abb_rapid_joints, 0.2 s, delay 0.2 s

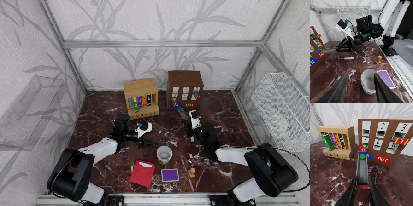R joints 27 88 29 44 3 1, 382 -127 136, 89 37 -26, 39 -92 1, 27. L joints -19 86 38 19 67 27, 258 49 172, 0 -98 -19, -100 0 0, 57. Camera -119 59 889, 64 0 -77, -1 -100 0
T_ROB_R: MoveAbsJ [26.6,88.3,28.6,44.2,3.3,0.7], vmax, fine, tool0;
T_ROB_R: g_MoveTo 27.5;
T_ROB_L: MoveAbsJ [-19.2,85.8,37.9,18.6,67.5,26.9], vmax, fine, tool0;
T_ROB_L: g_MoveTo 56.5;

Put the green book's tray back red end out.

T_ROB_R: MoveAbsJ [25.8,95.4,37.4,49.7,11.8,2.4], vmax, fine, tool0;
T_ROB_R: g_MoveTo 0.0;
T_ROB_L: g_MoveTo 56.9;
